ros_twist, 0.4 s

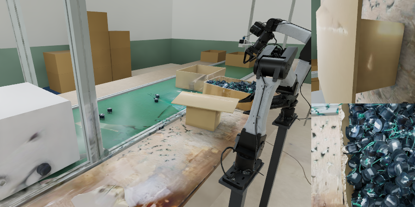R 278 -353 316, 47 2 -89, 2 -100 -1, 95. L 139 4 145, 91 -1 -41, -40 -20 -89, 60. Camera -184 967 513, 65 -67 -36, -72 -69 0

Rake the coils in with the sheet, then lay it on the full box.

right_twist: {linear: {x: 0.000, y: 0.000, z: 0.000}, angular: {x: 0.00, y: 0.00, z: 0.00}}
right_gripper: {position: 0.095}
left_twist: {linear: {x: 0.006, y: 0.002, z: -0.017}, angular: {x: 0.06, y: -0.03, z: 0.01}}
left_gripper: {position: 0.060}
